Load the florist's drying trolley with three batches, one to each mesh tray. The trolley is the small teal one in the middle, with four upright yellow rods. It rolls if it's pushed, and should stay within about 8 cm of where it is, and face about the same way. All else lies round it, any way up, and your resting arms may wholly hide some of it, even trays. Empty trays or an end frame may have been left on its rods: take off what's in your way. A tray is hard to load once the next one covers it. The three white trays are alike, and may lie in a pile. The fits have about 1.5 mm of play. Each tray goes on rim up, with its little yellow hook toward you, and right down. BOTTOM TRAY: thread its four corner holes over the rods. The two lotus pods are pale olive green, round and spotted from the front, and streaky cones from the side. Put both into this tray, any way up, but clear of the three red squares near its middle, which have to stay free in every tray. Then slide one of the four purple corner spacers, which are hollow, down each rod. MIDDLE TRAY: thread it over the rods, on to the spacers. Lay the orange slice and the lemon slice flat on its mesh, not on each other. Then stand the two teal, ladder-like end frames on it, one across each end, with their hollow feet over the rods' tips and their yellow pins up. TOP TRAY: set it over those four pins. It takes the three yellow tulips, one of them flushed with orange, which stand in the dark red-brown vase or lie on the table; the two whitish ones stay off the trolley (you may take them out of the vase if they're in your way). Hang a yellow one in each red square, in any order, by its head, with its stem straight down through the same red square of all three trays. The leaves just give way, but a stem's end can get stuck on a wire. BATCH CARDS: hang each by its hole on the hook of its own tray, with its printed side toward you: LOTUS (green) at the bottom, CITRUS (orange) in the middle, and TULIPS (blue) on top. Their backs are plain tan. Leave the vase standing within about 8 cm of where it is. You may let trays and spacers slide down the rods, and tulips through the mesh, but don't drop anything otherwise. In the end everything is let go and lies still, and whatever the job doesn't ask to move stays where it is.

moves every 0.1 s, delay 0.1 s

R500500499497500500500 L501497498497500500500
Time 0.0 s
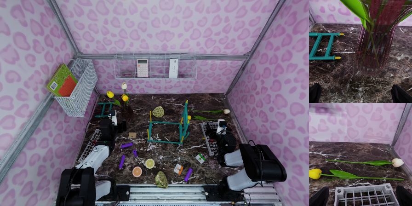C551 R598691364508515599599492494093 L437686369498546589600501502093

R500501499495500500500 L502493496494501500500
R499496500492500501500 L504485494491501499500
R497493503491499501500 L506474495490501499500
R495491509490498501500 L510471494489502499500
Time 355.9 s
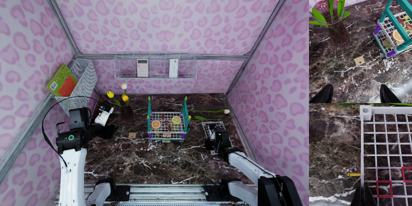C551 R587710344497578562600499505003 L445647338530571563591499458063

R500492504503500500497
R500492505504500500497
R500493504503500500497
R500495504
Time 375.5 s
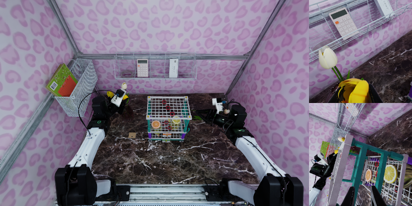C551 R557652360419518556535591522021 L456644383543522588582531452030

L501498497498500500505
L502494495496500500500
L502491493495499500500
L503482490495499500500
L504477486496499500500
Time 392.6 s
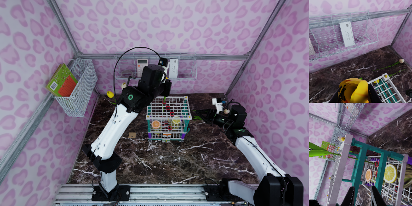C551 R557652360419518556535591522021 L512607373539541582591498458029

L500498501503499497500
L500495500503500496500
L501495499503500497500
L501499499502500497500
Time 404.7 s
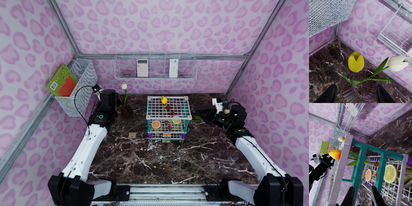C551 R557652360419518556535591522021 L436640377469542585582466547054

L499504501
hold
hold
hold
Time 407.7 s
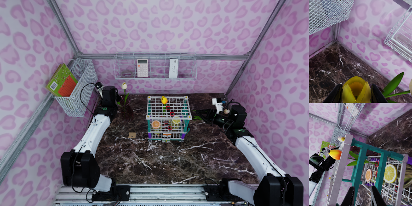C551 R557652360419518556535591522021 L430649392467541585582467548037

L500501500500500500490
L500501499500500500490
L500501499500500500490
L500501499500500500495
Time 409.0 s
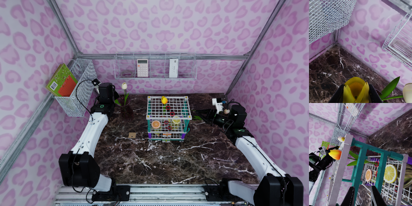C551 R557652360419518556535591522021 L428643392467541585582468548030

L492464485500501499500
L492462483
L492463482500501499500
L493463481
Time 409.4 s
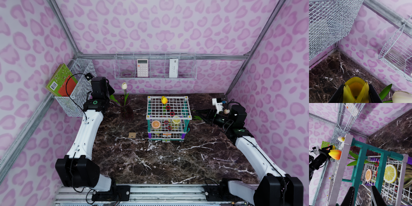C551 R557652360419518556535591522021 L424631390467540586581466547029

L493464480500502500500
L493466480500502500500
L493468480
L493467479500502499500
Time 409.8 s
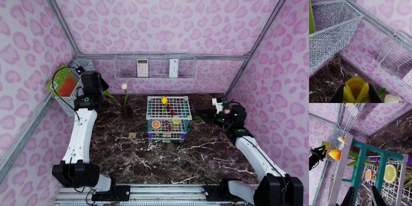C551 R557652360419518556535591522021 L421619387467537587581465546029

L494468479
L494474480499502499500
L494477481498502499500
L494480483497502499500
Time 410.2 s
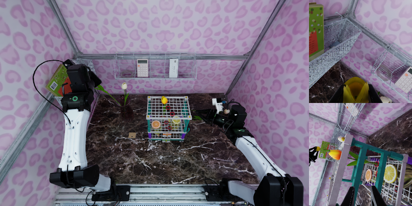C551 R557652360419518556535591522021 L417605381466532589581462545029

L494481485497502499500
L494481485498502499500
L495483487499501499500
L495484488500501499500
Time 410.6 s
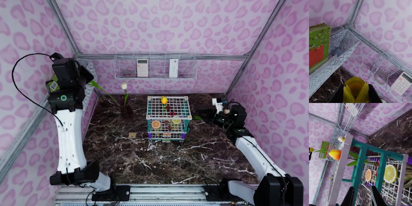C551 R557652360419518556535591522021 L414594376466529590581461543029

L498494493
L500504497497501499500
L502510500495501499500
L503510501496501499500
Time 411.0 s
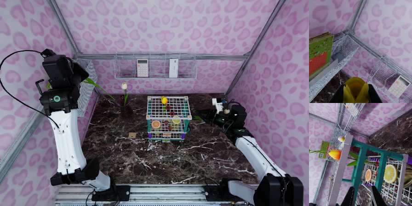C551 R557652360419518556535591522021 L412589374466526590581459543029

L503508501496501499500
L503506500497501499500
L502505500
L501503500
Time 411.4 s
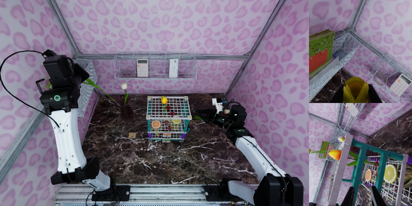C551 R557652360419518556535591522021 L412590374466529589581460544029

hold
hold
hold
hold
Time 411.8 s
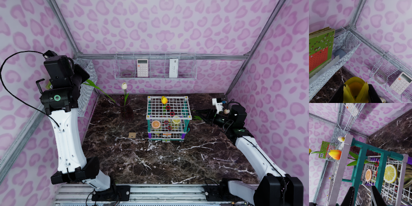C551 R557652360419518556535591522021 L412591374466530589581461544029

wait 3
L509490500503504502500
L518481499506507503500
L530468496509511505500
L537457493512514506500
L540450488515515507500
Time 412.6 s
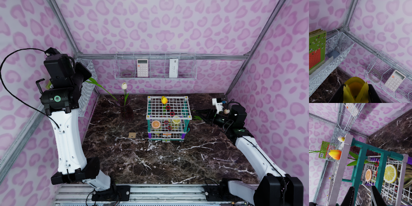C551 R557652360419518556535591522021 L418586373472525593584460536029

L539453485515515507500
L540458484514515508500
L540454478515515508500
L540454474516515508500
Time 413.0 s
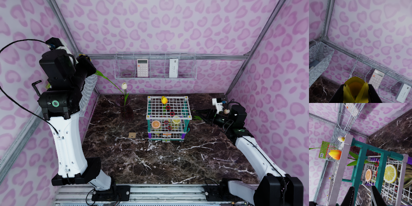C551 R557652360419518556535591522021 L431573371487511599591462517029

L539458474515515507500
L531474482510513506500
L534481485508514507500
L538486485507516507500
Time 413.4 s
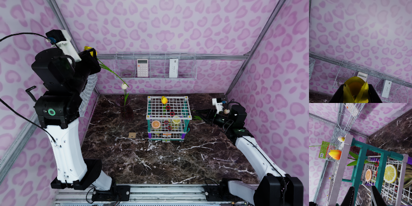C551 R557652360419518556535591522021 L442563365502498600594466498029

L538488484507515507500
L538490482507516507500
L539491480507516507500
L537492482507515506500
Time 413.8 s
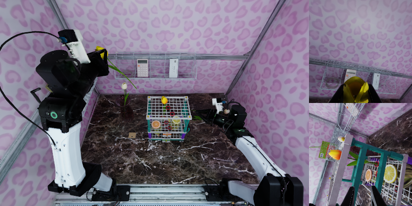C551 R557652360419518556535591522021 L454562362518496598594472481029

L538493480507516506500
L538494478507517507500
L535494479507515506500
L535495475507516506500
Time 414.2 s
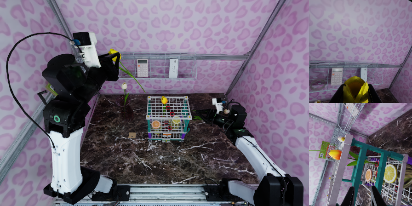C551 R557652360419518556535591522021 L467562357536494593591479464029

L536496473508517506500
L531496474507515505500
L531496472508516505500
L529495472509515504500
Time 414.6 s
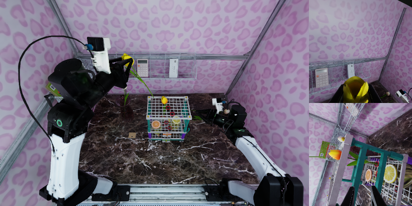C551 R557652360419518556535591522021 L479563351552494585584485448029

L527497473508514504500
L517495480507510502500
L512495483506508501500
L511498484505507501500
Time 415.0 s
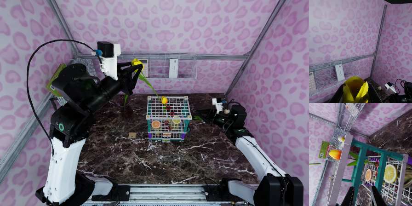C551 R557652360419518556535591522021 L487563345563492577577491437029

L513500484505507501500
L511499485505506500500
L506497488505504500500
L503498491504503499500
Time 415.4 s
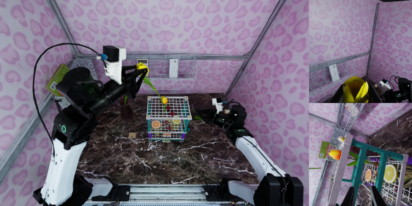C551 R557652360419518556535591522021 L491565342568492573573493431029

L502500492503502500500
L503503493
L503503493502502500500
L502503495
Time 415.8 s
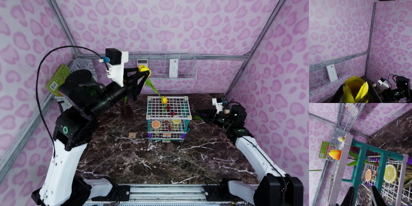C551 R557652360419518556535591522021 L493566341570492571571494430028

L500500495
L499497495
L498495495
L497495495
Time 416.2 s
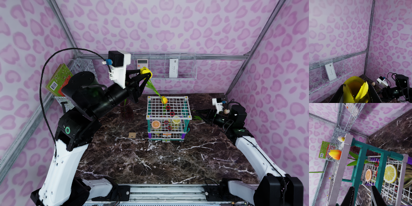C551 R557652360419518556535591522021 L494568340570493571570494429028

L497496496
L497496495
L498496496
L498497497
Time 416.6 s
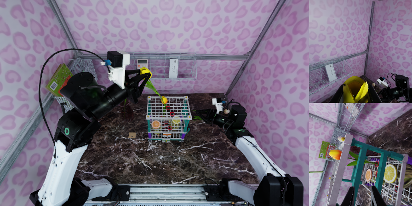C551 R557652360419518556535591522021 L493567340570492570570495429028

hold
L501502502
L501502502
L501502502
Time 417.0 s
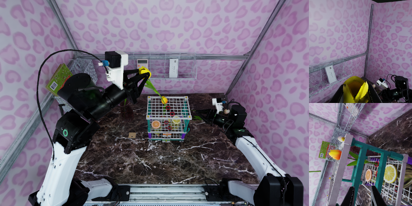C551 R557652360419518556535591522021 L493566339571490570570495429028

L501502501
L501502501
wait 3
L503501504499500501500
L505502507498500502500
L508500511499499502500
L508499512
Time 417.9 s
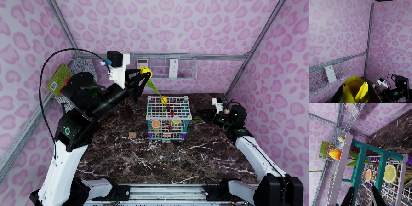C551 R557652360419518556535591522021 L494566340571491570570495429028

L507501510501499501500
L504503508
L503506505
L502507504
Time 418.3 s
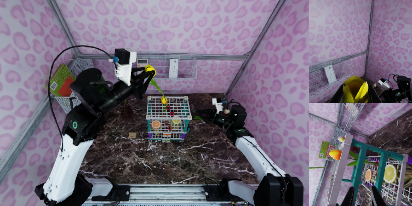C551 R557652360419518556535591522021 L497568344571493570570496429028

L500505501
L497498497503499498500
L496496495503499498500
L496496496
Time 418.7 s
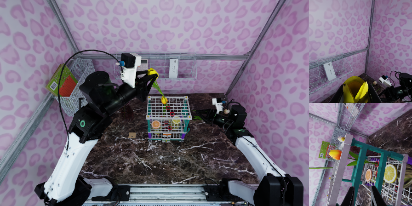C551 R557652360419518556535591522021 L499573346571495570570496429028

L497500497501499499500
L498502499
L498500499
L497497498
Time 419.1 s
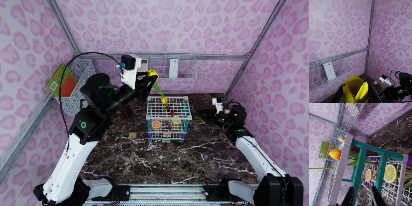C551 R557652360419518556535591522021 L499574346571495570570496429028

L496494497
L496494496
L496495497
L496494496
L497495497
L498497498
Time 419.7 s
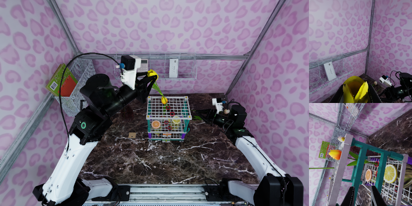C551 R557652360419518556535591522021 L498574345571494571571496429028

hold
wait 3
L500501501
L500502501501500500500
L500504502
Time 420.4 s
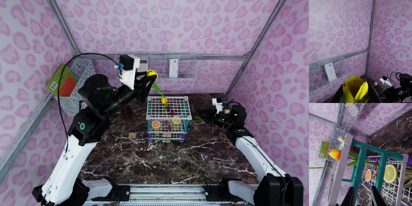C551 R557652360419518556535591522021 L498573345570493571571496429028

L501506503
L502507503
L502509503
L503511503
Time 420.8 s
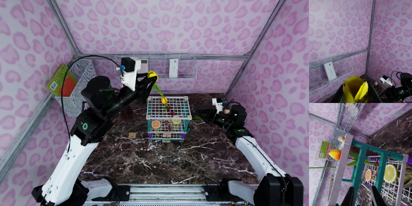C551 R557652360419518556535591522021 L499576346570493571571496429028

L503510504501500501500
L505511506499500502500
L507514508498500504500
L512519514495499506500
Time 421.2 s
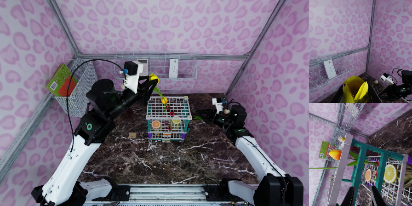C551 R557652360419518556535591522021 L500579347570494571571496429028

L518527521492499508500
L522533526490499510500
L522533527489499511500
L520531523490500511500
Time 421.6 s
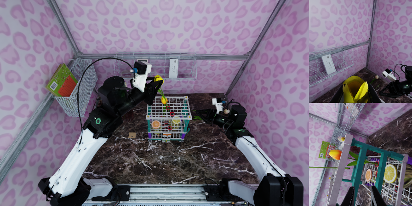C551 R557652360419518556535591522021 L505586352570503571571496430028

L519529521490500511500
L518530520490500510500
L517529518491500509500
L512524513493500508500
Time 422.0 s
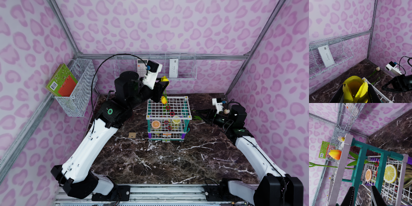C551 R557652360419518556535591522021 L511594359570516570571497430028

L510521510495500506500
L508517509497500504500
L508515509498500503500
L507514508498500503500
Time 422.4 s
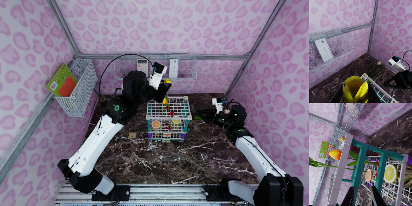C551 R557652360419518556535591522021 L514599362569522569571497430028

L507516507497500503500
L506518506497500503500
L505519506497500503500
L504519506497500503500
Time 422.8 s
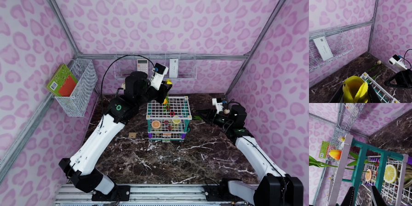C551 R557652360419518556535591522021 L515602363568524569572497430028

L504516504498500502500
L503513504
L502510503
L501503501
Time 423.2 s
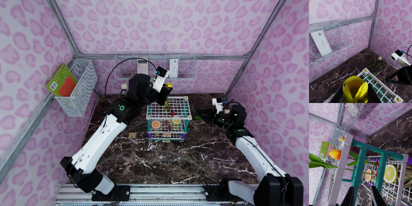C551 R557652360419518556535591522021 L516607364568528568572496430028

L500498500
L500497500
L500498500
L499498499
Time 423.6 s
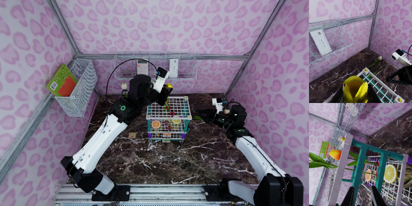C551 R557652360419518556535591522021 L516608364568528568572496430028

hold
L499499499500500501505
hold
L500501500
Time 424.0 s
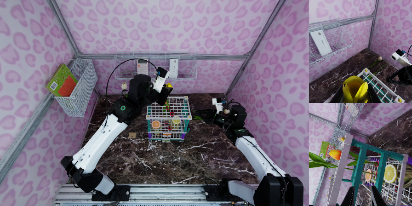C551 R557652360419518556535591522021 L516608364568527568572497430028

L500502500499501502500
L500502500
L500502499
L500502500500500501500
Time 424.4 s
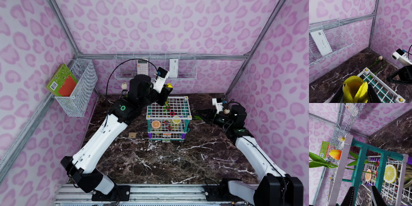C551 R557652360419518556535591522021 L516608364567528568572498430027

L501503501
L501506501
L502508501501500499500
L502508501
L502507501
